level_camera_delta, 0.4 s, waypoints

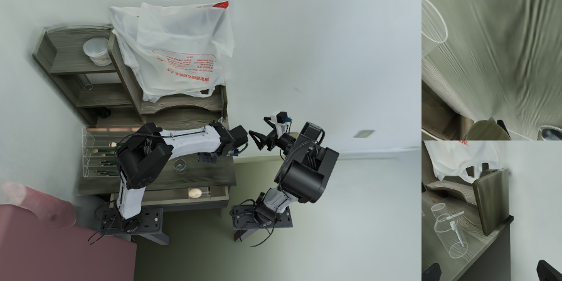R 193 744 465, -72 17 67, 69 12 71, 93. L -24 804 402, -33 84 44, -14 41 -90, 14. Camera 858, 1 88 48, 100 -1 0

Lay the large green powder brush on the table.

R500500500500500500501 L499523495497498501496
